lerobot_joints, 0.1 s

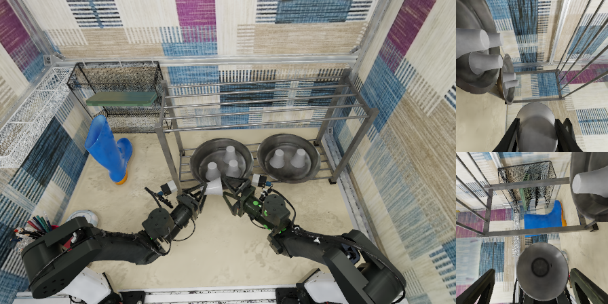R joints 33 76 19 58 -16 94, 291 -59 206, 65 76 0, -6 5 -100, 86. L joints -50 90 23 70 -14 -85, 294 16 195, 80 -60 4, -7 -2 100, 37. Camera -111 -64 885, 63 0 -78, -2 -100 -1
{"right_j1.pos": 33.3, "right_j2.pos": 75.7, "right_j3.pos": 19.3, "right_j4.pos": 57.6, "right_j5.pos": -15.6, "right_j6.pos": 94.3, "right_grip.pos": 93, "left_j1.pos": -50.3, "left_j2.pos": 89.8, "left_j3.pos": 23.3, "left_j4.pos": 69.9, "left_j5.pos": -13.6, "left_j6.pos": -85.5, "left_grip.pos": 40}

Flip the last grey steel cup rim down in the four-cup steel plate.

{"right_j1.pos": 31.5, "right_j2.pos": 68.5, "right_j3.pos": 14.7, "right_j4.pos": 54.8, "right_j5.pos": -17.8, "right_j6.pos": 94.0, "right_grip.pos": 92, "left_j1.pos": -49.8, "left_j2.pos": 82.1, "left_j3.pos": 26.1, "left_j4.pos": 56.0, "left_j5.pos": -16.0, "left_j6.pos": -77.4, "left_grip.pos": 32}
